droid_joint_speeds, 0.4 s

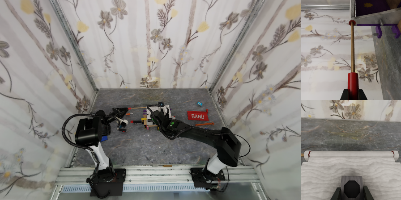R joints 55 95 67 -13 42 31, 342 -12 184, 86 6 -50, 8 -100 1, 27. L joints 11 108 34 76 65 88, 391 223 158, 57 -82 1, 0 -1 -100, 13. Camera -127 63 893, 64 -2 -77, -1 -100 1

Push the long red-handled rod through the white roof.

[0.00, 0.00, 0.00, 0.00, 0.00, 0.00, 0.86, -0.08, -0.02, -0.02, -0.01, -0.08, 0.01, 1.00]
